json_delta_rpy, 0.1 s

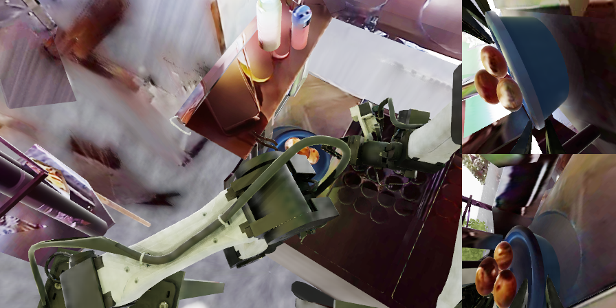R 396 -117 69, 23 86 -45, 32 -50 -81, 17. L 296 -3 72, 87 -7 -48, -44 31 -84, 13. Camera 53 -1 827, 36 14 -92, 17 -98 -9

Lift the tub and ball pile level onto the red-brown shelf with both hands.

{"right": {"position": {"x": -0.4, "y": -6.1, "z": 7.3}, "rotation": {"roll": 0.0, "pitch": 0.0, "yaw": -0.4}, "grip": 0.15}, "left": {"position": {"x": 0.0, "y": -5.4, "z": 6.8}, "rotation": {"roll": 0.1, "pitch": 0.0, "yaw": -0.2}, "grip": 0.09}}
